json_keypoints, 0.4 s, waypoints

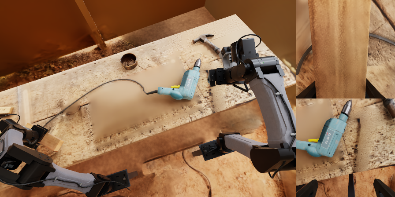R 266 -345 243, 40 -3 -92, -22 -97 -7, 89. L 334 606 52, 16 19 -97, 76 -65 0, 64. Camera 14 -2 855, 40 -2 -92, -29 -95 -10
{"right": {"points": [218.2, -341.8, 352.7, 278.0, -291.9, 246.4, 253.8, -398.1, 239.0]}, "left": {"points": [314.5, 584.0, 168.4, 365.9, 578.9, 52.2, 302.0, 634.0, 52.1]}}

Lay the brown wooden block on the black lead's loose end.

{"right": {"points": [218.0, -341.7, 352.6, 277.7, -291.5, 246.2, 253.5, -398.3, 238.8]}, "left": {"points": [326.0, 634.4, 175.4, 360.8, 652.9, 60.1, 323.2, 674.2, 60.2]}}
